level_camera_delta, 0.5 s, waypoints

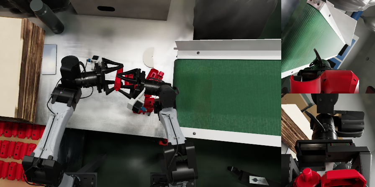R -90 811 144, -98 -12 15, 18 -84 50, 71. L -89 827 173, 96 23 18, 10 -84 53, 95. Camera 1083, -1 99 12, 100 1 0

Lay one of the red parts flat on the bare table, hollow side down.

R500500500500500500489 L501501502500499500500
